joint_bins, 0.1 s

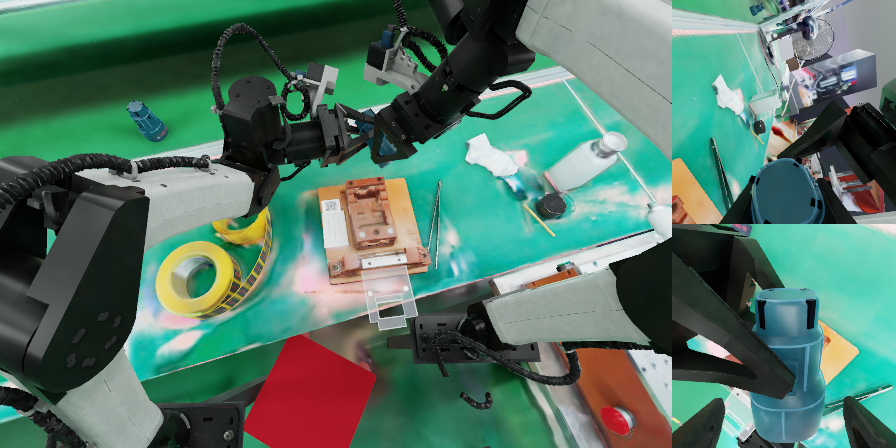R joints 16 90 81 -74 -22 -23, 296 -184 182, 10 38 -92, 44 -85 -30, 81. L joints -21 120 67 47 56 -66, 334 -164 176, -4 -100 -6, -32 -4 94, 39. Camera 51 -18 559, 36 -11 -93, -28 -96 1

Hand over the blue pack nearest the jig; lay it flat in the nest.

128 128 126 129 128 128 218 128 128 128 128 128 127 0
